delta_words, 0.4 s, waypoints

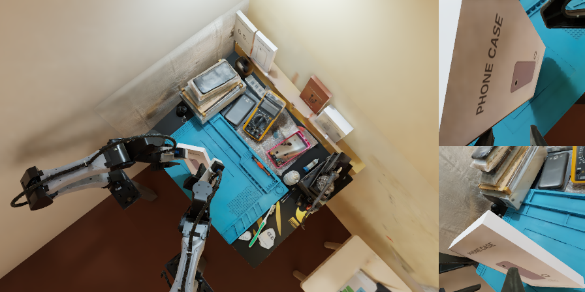R -62 1217 189, -2 53 85, 83 48 -28, 0. L -150 1257 225, 66 75 2, 0 3 -100, 35. Camera 1392, 0 98 21, 100 0 0

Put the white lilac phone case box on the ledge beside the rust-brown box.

R left 9 down 25 near 11 tipnear 5 ccw 1 tipleft 1 L right 10 up 14 away 3 tipaway 2 tipright 4 open 1
